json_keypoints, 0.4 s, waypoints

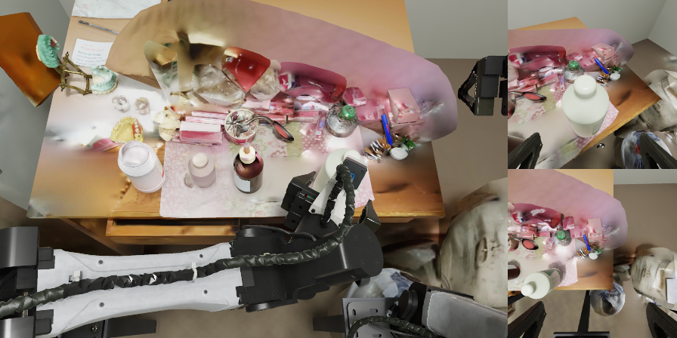R 270 -360 324, 48 -2 -87, -2 -100 1, 93. L 190 -177 169, 75 -47 -46, -52 -86 4, 93. Camera 1 -25 720, 38 -3 -92, -2 -100 3
{"right": {"points": [211.4, -357.5, 428.7, 270.6, -303.4, 323.0, 268.5, -416.6, 324.6]}, "left": {"points": [99.8, -120.5, 225.0, 160.6, -225.4, 171.3, 218.8, -129.0, 167.3]}}

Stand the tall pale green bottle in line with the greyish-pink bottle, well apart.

{"right": {"points": [211.3, -357.4, 428.8, 270.6, -303.4, 323.1, 268.4, -416.6, 324.6]}, "left": {"points": [156.9, -152.9, 177.3, 217.0, -254.0, 116.0, 275.0, -156.8, 117.1]}}
